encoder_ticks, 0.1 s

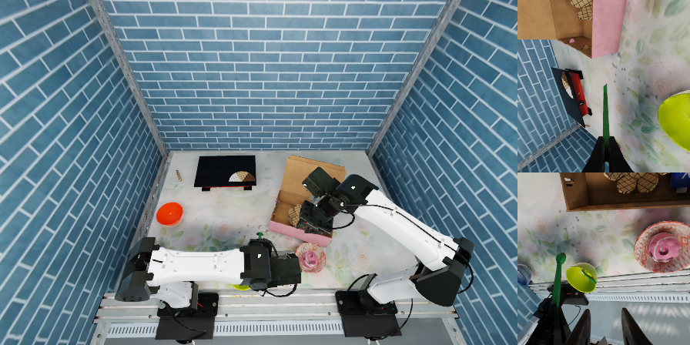R joints 44 81 84 -77 -14 66, 180 -77 233, 2 36 -93, -35 -87 -34, 29. L joints -86 81 67 -71 -46 13, 137 65 198, 72 -1 -70, -69 11 -71, 5. Camera -135 77 889, 64 -2 -77, -1 -100 1
2546,2966,3000,1175,1886,2800,29,1075,2974,2809,1245,1527,2194,5

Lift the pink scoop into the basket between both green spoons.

2558,2934,2890,1280,1875,2769,29,1129,2904,2798,1160,1629,2163,0
